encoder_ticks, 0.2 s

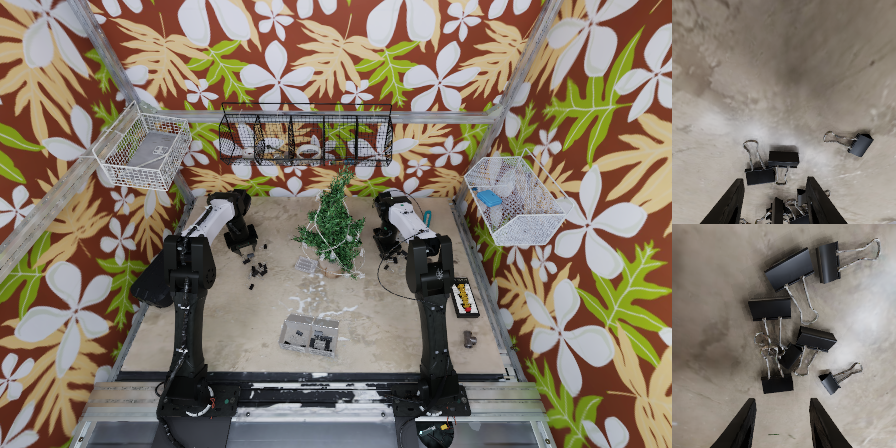R joints 10 135 116 -71 0 83, 451 -226 36, -2 0 -100, -96 -28 2, 38. L joints -4 138 122 -75 0 -31, 461 266 39, -4 0 -100, 42 -91 -1, 40. Camera -116 -51 891, 64 0 -77, 0 -100 0
2158,3589,3373,1237,2054,2995,38,2004,3620,3434,1196,2051,1697,40

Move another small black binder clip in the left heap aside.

2157,3599,3353,1275,2050,3008,39,2000,3620,3414,1227,2050,1728,41
